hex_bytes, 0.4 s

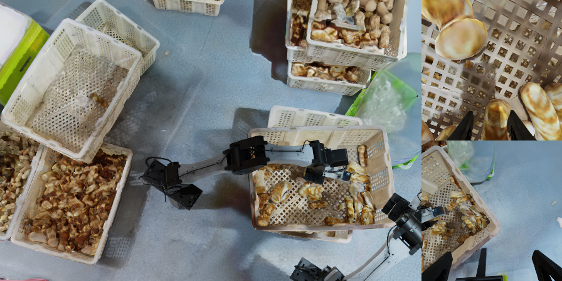R 575 1529 239, 27 89 37, 81 -1 -58, 95. L 383 1851 421, 19 98 -6, -31 1 -95, 42. Camera 2209, 0 96 29, 100 0 0

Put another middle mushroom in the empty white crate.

8008008008008008000007FD8047FD7FB7FB8139CF
